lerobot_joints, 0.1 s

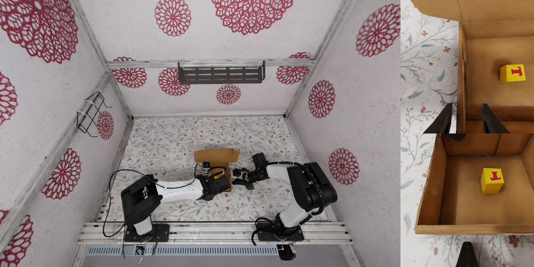R joints 12 96 36 -19 -50 -72, 231 -128 21, -1 77 -64, 100 0 -2, 0. L joints -66 99 60 -38 -33 -60, 217 34 63, 58 5 -81, -2 -100 -7, 38. Camera -126 41 891, 63 1 -78, -1 -100 -2
{"right_j1.pos": 11.5, "right_j2.pos": 95.7, "right_j3.pos": 35.9, "right_j4.pos": -18.5, "right_j5.pos": -49.6, "right_j6.pos": -71.9, "right_grip.pos": 0, "left_j1.pos": -65.8, "left_j2.pos": 99.2, "left_j3.pos": 59.7, "left_j4.pos": -37.6, "left_j5.pos": -32.7, "left_j6.pos": -60.4, "left_grip.pos": 41}

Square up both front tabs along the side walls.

{"right_j1.pos": 11.8, "right_j2.pos": 96.0, "right_j3.pos": 35.7, "right_j4.pos": -17.7, "right_j5.pos": -49.1, "right_j6.pos": -71.9, "right_grip.pos": 0, "left_j1.pos": -65.1, "left_j2.pos": 100.5, "left_j3.pos": 59.1, "left_j4.pos": -37.3, "left_j5.pos": -33.9, "left_j6.pos": -59.0, "left_grip.pos": 35}
